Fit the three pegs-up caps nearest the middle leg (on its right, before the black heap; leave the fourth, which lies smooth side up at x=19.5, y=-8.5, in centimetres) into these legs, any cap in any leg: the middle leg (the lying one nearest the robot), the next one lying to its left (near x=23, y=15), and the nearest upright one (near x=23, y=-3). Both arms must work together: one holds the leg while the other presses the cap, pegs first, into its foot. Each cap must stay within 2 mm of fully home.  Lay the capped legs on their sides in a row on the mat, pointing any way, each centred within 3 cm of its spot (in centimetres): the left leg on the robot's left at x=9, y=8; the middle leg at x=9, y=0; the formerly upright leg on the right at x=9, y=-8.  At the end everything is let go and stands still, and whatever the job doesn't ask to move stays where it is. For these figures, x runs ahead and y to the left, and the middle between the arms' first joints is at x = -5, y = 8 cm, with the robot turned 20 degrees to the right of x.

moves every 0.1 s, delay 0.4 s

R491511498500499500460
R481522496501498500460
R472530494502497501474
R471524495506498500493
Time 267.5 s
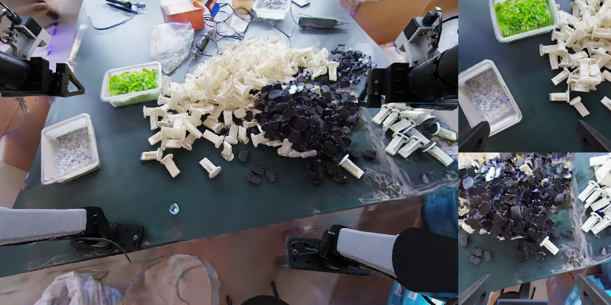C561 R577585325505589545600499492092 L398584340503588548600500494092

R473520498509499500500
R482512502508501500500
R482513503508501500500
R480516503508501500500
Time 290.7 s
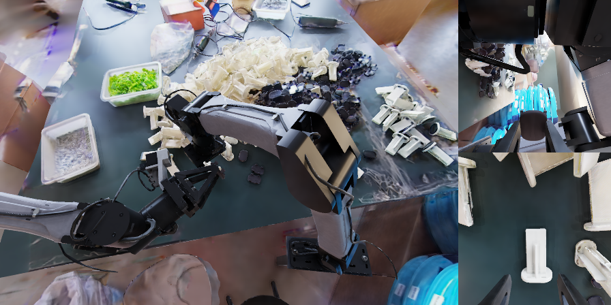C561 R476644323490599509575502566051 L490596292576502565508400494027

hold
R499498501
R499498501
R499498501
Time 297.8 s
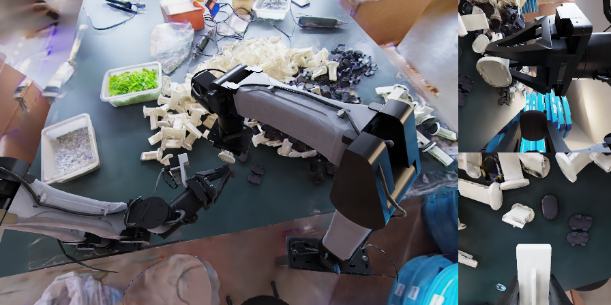C561 R496629321496600508591507459029 L495617301574505567511401495027

R519491493501514500490 L502499505499500496500
R519491492501512499490 L502498506499500497500
R518489492501510499490 L502496506499499496500
R518488490501507499490 L503494507499499495500
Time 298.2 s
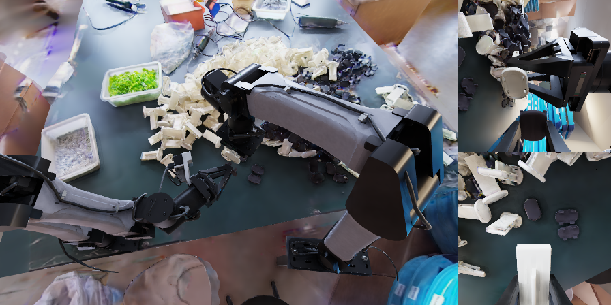C561 R501628320496600509580508441029 L496619303575506566512401495027

R519487488500506498490 L503496507499499496500
R519488488500506498490 L502496507499499496500
R518491488500505498490 L500495505499500496500
R517492489500505498490 L500496504499500496500
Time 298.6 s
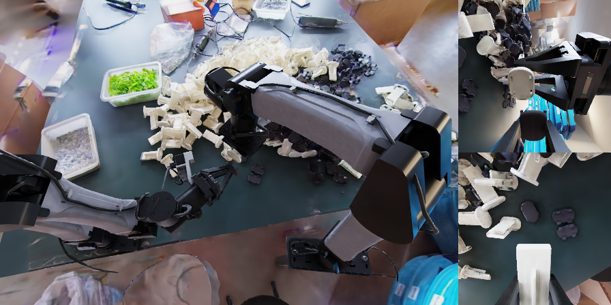C561 R503627320496599510576510435029 L497620304575506566512401495027

R516494490499505497490 L499496504499500496500
R516494490499505497490 L499496504499500496500
R516495490499504497490 L499496502499500496500
R513495491500503498490 L500497500
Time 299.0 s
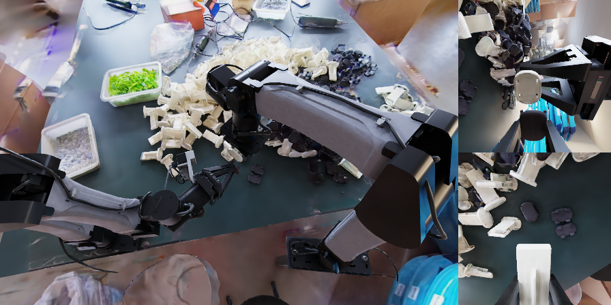C561 R503625320495599511574511434029 L498620305574506567512401495027

R509497494
R504499497
R501502499
R500502500
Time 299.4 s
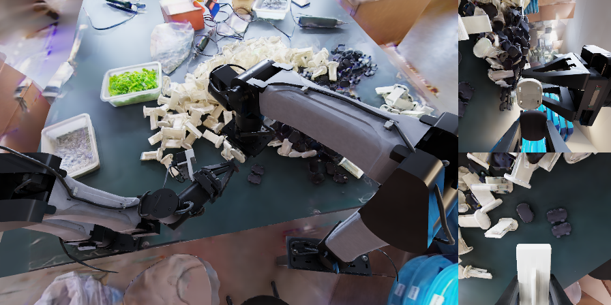C561 R506624319497599511573510432029 L498619306574505567510401496027

L499502500
L499502500
L499502500
L499502500
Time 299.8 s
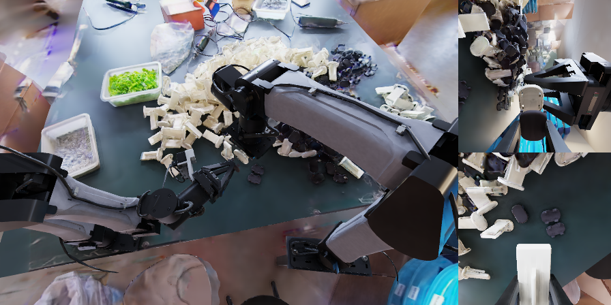C561 R508623317498599511572509431029 L498619305574503567508400496027

L499502500
L499502500
L499502500
L499502500
L499502500
L499502500
L499502500
hold
L499502500
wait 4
L502500503501499501500
L504500505
L506500507502499502500
L509497507503498501500
L512494507503499500500
L513491507502499499500
L512489508502498498500
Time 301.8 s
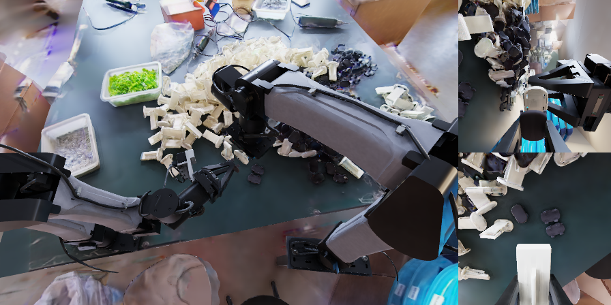C561 R508623317498599511572509431029 L497621306574505567510401497027

L513490508502498498500
L513493508
L512493508
R497500499 L512493508502499499500
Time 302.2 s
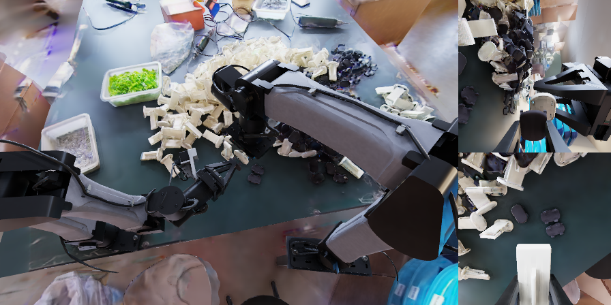C561 R508623317498599511572509431029 L499622308573506569512401496027

R497500498 L513494508
R497500498 L511496506
R496500498 L510498506
R496501498 L510499507
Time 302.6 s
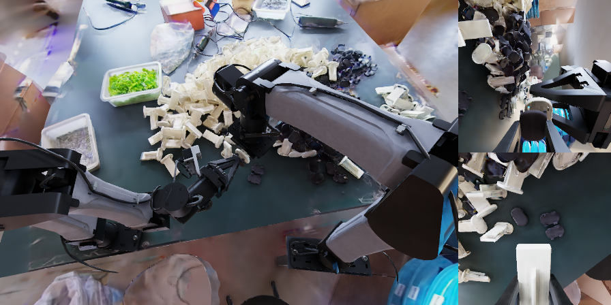C561 R509623318499599512571509430029 L501621310571505570510401496027

R496500498 L510499506
R496500497 L511499508
R495500496498499502490 L512499508
R495500496498499502490 L512499508
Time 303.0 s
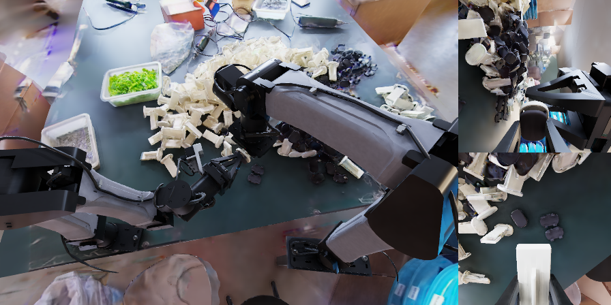C561 R509623319500599513571509430029 L503620312571503570508400496027

R495500496 L510500506501499503500
R494500496498499502490 L508499504501500503500
R494500496498499502490 L508499504501500503500
R494500496498499502490 L508499504501500503500
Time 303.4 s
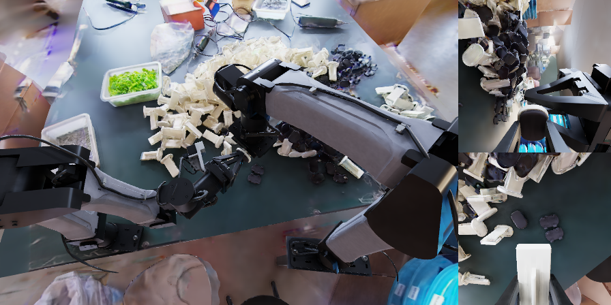C561 R510623319500599513571509430029 L504620313571503570508400496027

R495500496498499502490 L508499504501500503500
R494499495498499503490 L508499504
R494499495498499503490 L508499504
R494499495498499503490 L508499503
R494499495498499503490 L505499501
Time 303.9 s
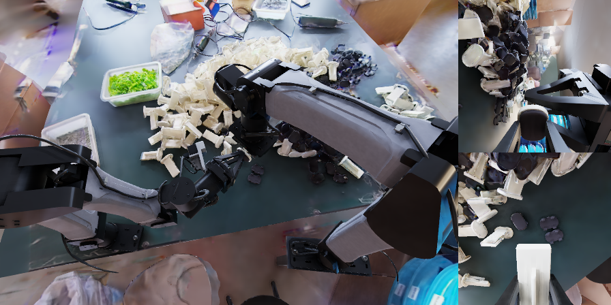C561 R510623319501599514571509430029 L504620313571503571508400496027

R493499495498499503490 L503499499
R493499495498499503490 L501499497
R493499495498499503490 L499498495
R493499495498499503490 L497498494501500502514
R493499495498499503490 L496499493501500502513
R494499495498499503490 L493497492502499502508
R495499496 L492493490
R496499497 L486487486506501501500
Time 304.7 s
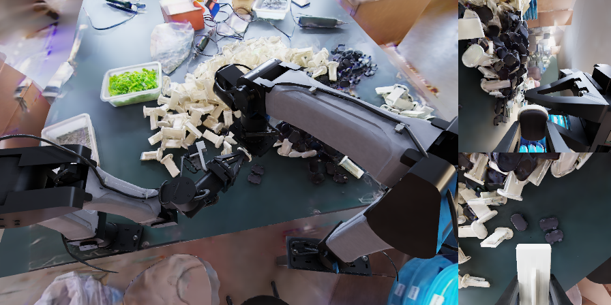C561 R510623319501599514571509430029 L504620314571503571509400496029

R498499499 L481481482510504501500
R502499502 L476470480516506501500
R508499507503502497490 L473460480520507500500
R510499509504503496490 L478458482518507498500
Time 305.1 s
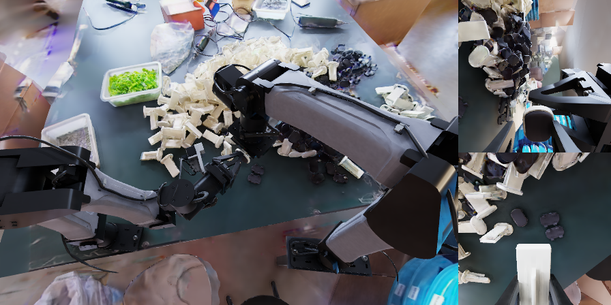C561 R508623318499599511571509430029 L503621312570504571511401496039

R520502510504498496490 L479453480520509497500
R530506511505494495490 L478454479521510498500
R532507510505493496490 L480460480519509499500
R515512499506488496490 L480461482518509499500
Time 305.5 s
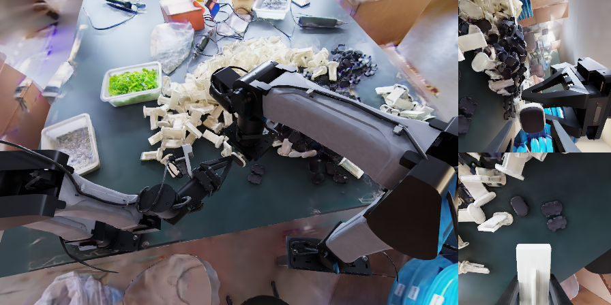C561 R505624315495600508572509432029 L495617309573500568516403483039

R496515490508484497490 L481466482518509501500
R486520484508482497490 L480472482518508504500
R479521482508480497490 L479474482520508506500
R476519486509480498490 L478477481521509508500
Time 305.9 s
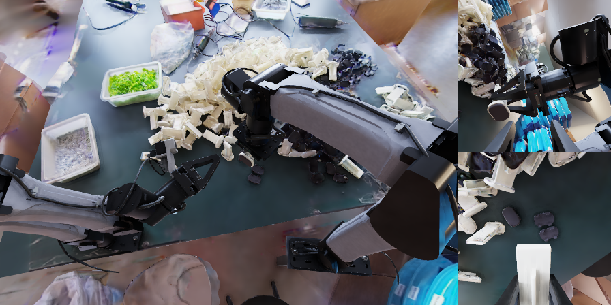C561 R512627317497600507574507433029 L489605304578487561511407466039

R480513492509484499490 L482486484518508510500
R482514495507483498490 L484489483517507511500
R483517496506482497490 L486493481516507513500
R486518496505484496490 L489495483513507512500
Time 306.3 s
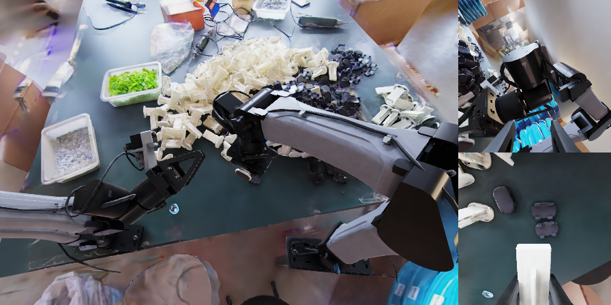C561 R507635309498600508586505449029 L481591300581473552504414449039

R487523494503482495490 L486488483511506510500
R487524495502479494490 L485481482510506509500
R492519498503483495490 L489485485507504507500
R492520498503481496490 L489488488505503506500
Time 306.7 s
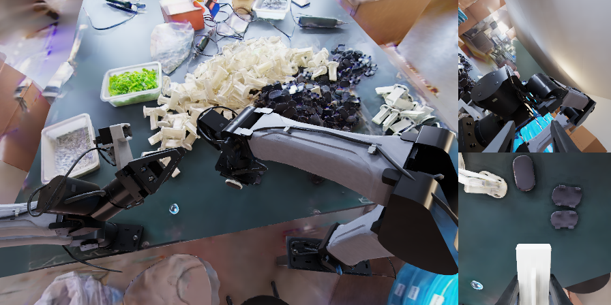C561 R499638305496599511593508465029 L473582296584467543503424435039

R492520498503479498490 L492493490504502506500
R492524497502475498490 L494496492503502505500
R493525497501473498490 L494493493502502502500
R495518499500480499490 L496494494
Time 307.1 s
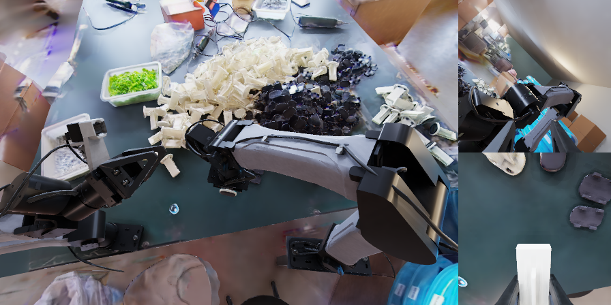C561 R494644302496599510598505482029 L467575292586465537503430428039

R495517499499481499490 L496492494
R496516499498482499490 L495489494502502498500
R498516498498485498490 L494487494502502497500
R500515499497488498490 L495488495502501497500
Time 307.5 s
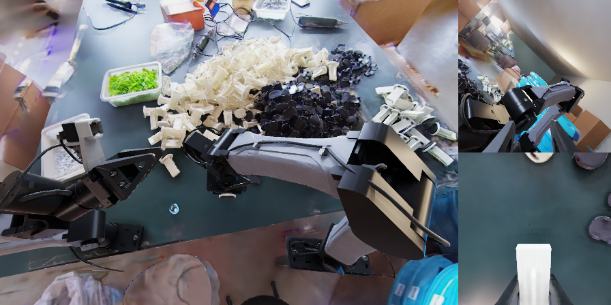C561 R492649301496599509600504503029 L467576292588470536507431428039

R501514500497490497490 L498493496
R501514500497491497490 L500498498
R501512501497493497490
R500510503498495498490 L499501502
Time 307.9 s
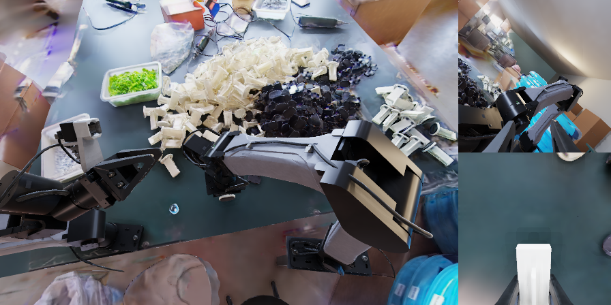C561 R491653301496600507598503518029 L466575291588470535506432427039

R499507505499497499490 L499500502
R498504506 L499500502
R498501506 L499500502
R498501506
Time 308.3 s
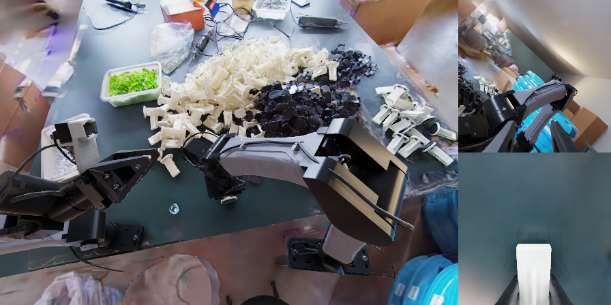C561 R491657300499600504597500525029 L466574289589469534504433426039

R498501506
R498501506
R498501505
R499501504
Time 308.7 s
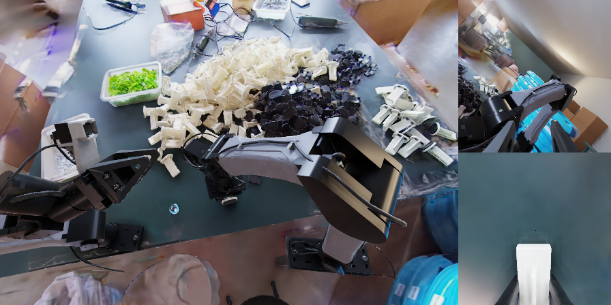C561 R492658300500600503596499527029 L466574289589469534504433426039

R499501503
R500501502
R500501502
hold
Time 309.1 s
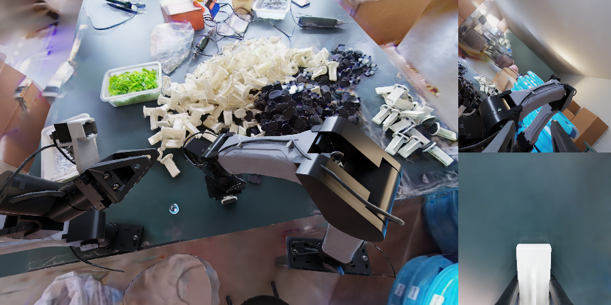C561 R491658300500600502596500527029 L466573290589469534504433426039

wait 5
R500501501500500500517
R500501501500500500517
R500501501500500500512
R501499498
R502499497
R502499497
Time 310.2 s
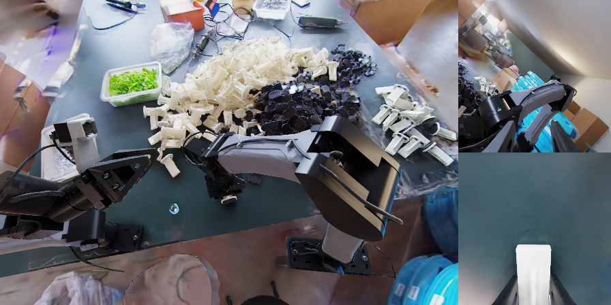C561 R491658301499600502596500527039 L466573290589469534505433426039

R502492497
R502484498
R504476499
R508471499
R515469500501497499500
R520466502503494501500
R523467505506490503500
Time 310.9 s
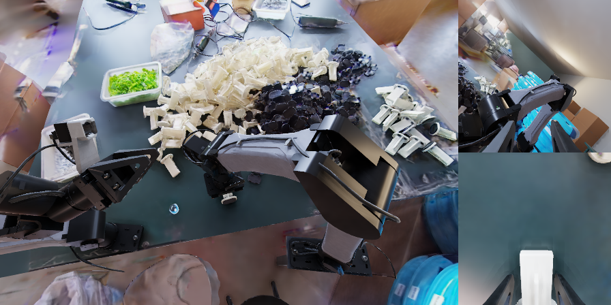C561 R490657302498600503596501527045 L466573290589469534505433426039

R526471506508486503500
R531480505509483502500
R530486506510482502500
R527488510511481504500
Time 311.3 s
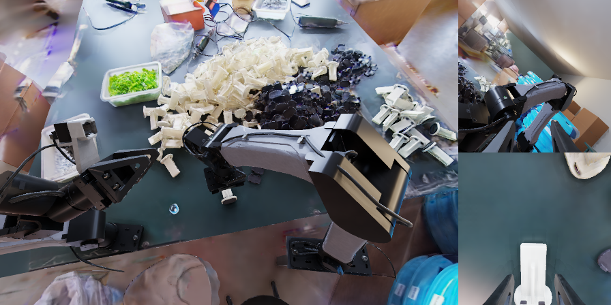C561 R491651304496600505595502530045 L466573290589469534505433426039

R522487513513480506500
R520488515514480507500
R519490515514479507500
R516491515514479508500
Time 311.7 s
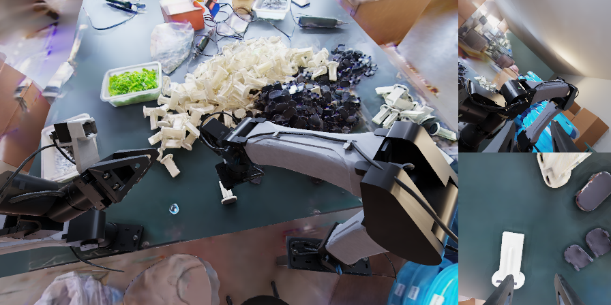C561 R500646307493599511590502543045 L466573290589469534505433426039

R514492514513479508500
R510493511514477510500
R506493510515475511500
R503494508515474512500
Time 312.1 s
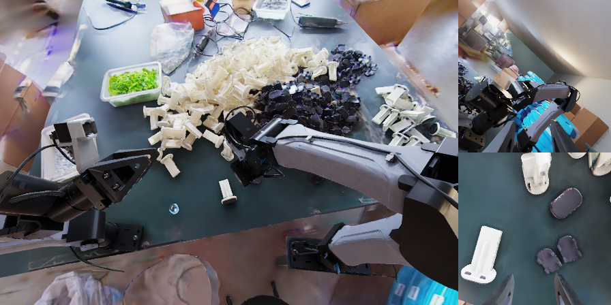C561 R508645312487597519582500557045 L466573290589469534505433426039

R499493509516474512500
R497493508515477512500
R495493506514480512500
R492491504512484510500
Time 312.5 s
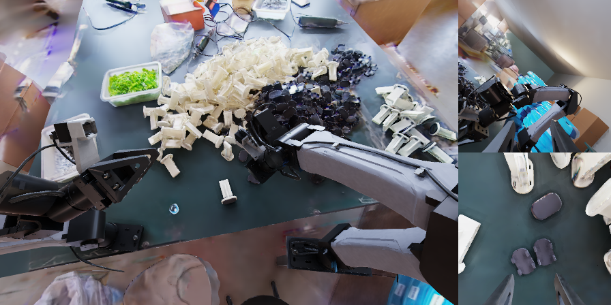C561 R515645316481595526572496569045 L466573290589469534505433426039

R491491503509488509500
R491492503507490508500
R493493502505493508500
R494497500503495507500
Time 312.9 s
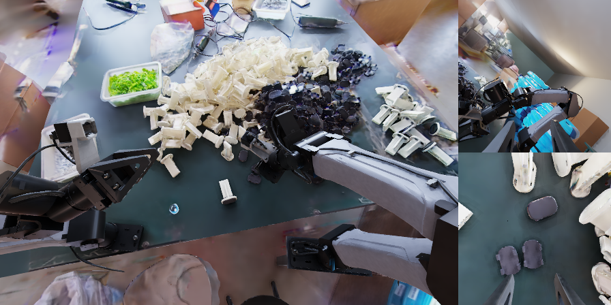C561 R519647318469590531558492581045 L466573290589469534505433426039

R494500499501495506500
R493500498501496506500
R493500497500497505500
R493499496500497505500
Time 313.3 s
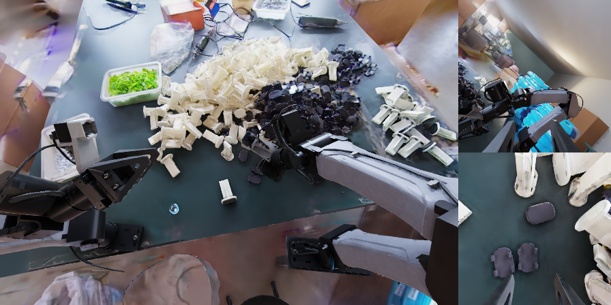C561 R519647320465588533552489585045 L466573290589469534505433426039

R493499495500497505500
R493498496500497505500
R493498496500498505500
R494498496500498505500
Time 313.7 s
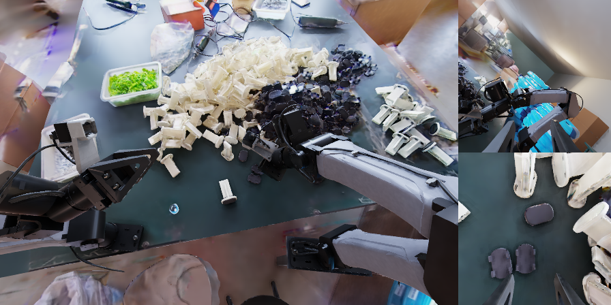C561 R519647321464587533551489585045 L466573290589469534505433426039

R496498497501499503500
R497497499
R498496501
R499495502
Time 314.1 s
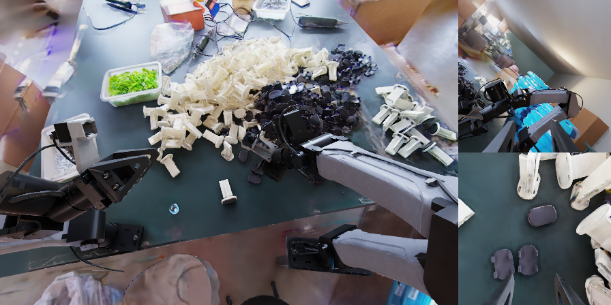C561 R518647320462587532550490586045 L466573290589469534505433426039

R500496501
hold
hold
hold
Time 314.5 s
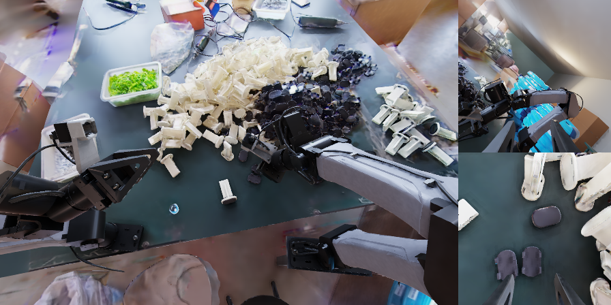C561 R518647320460586531549491587045 L466573290589469534505433426039

hold
R501508499496500499500
R501515498494500498500
R500514498494500498500
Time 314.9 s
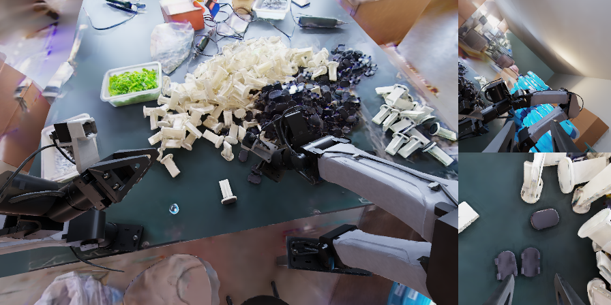C561 R517646320459585533549490586045 L466573290589469534505433426039

R500517498493500497500
R500516500493500497500
R500514500494500498500
R499512502495500498500
R498509503496500498500
R498510504496500498500
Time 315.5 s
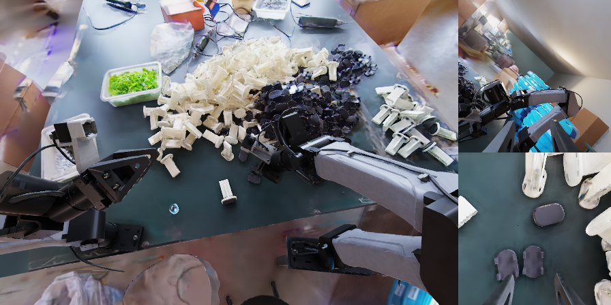C561 R518650319461588528549494587045 L466573290589469534505433426039

R498509505496500498500
R498508507496501498500
R497505507497500499500
R498503507
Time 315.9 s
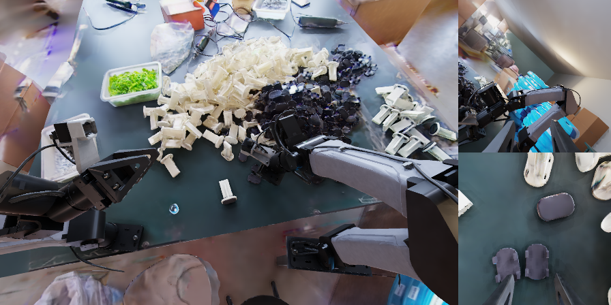C561 R518654318463590524549497587045 L466573290589469534505433426039

R498501506
R497501506
R497501506
R497501506
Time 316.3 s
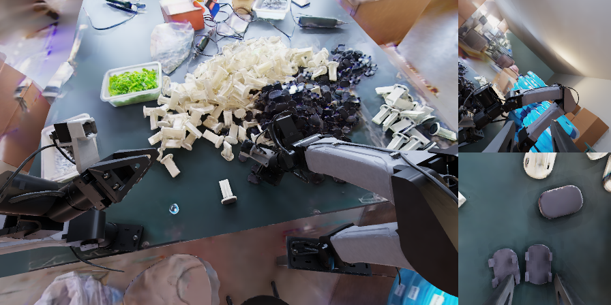C561 R518656317465591520549499587045 L466573290589469534505433426039

R498501504
R500501502
hold
hold
hold
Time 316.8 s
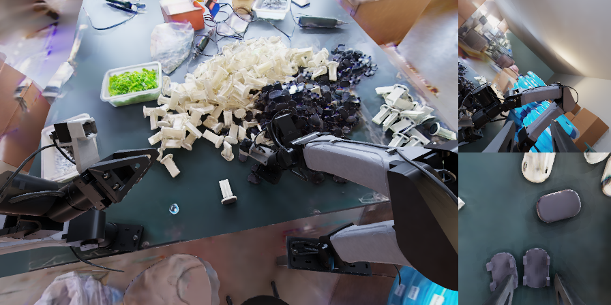C561 R518656319464591520549500587045 L466573290589469534505433426039

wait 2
R501500500500500499476
R501500500500500499476
R501500500500501499488
R501501499500501499493
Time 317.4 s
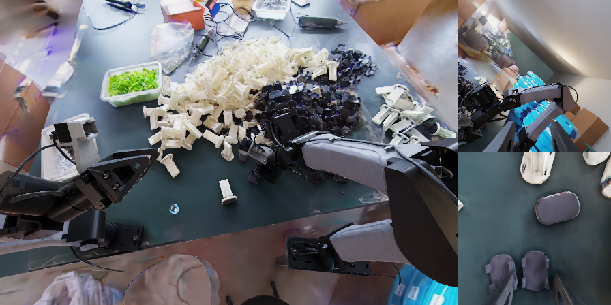C561 R517657319464591520549500587045 L466573290589469534505433426039

R502501499500501499493
R502501499500501499493
R503491499 L505504502
R503480498 L509507503
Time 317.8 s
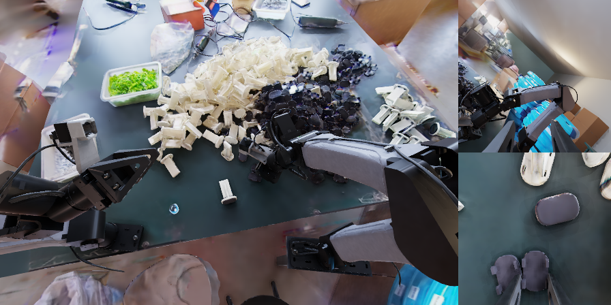C561 R517656319464591520549500587029 L466573290589469534505433426039

R502465495499500504490 L513511504
R500454492498500509490 L515514505
R500462490498500509504 L509508504
R496463484494498515500 L507503504501500496500
R492462478492496520500 L506501503502501495500
R491467481493496518490 L506501502502501496500
R487459481495495521490 L508504501501502497500
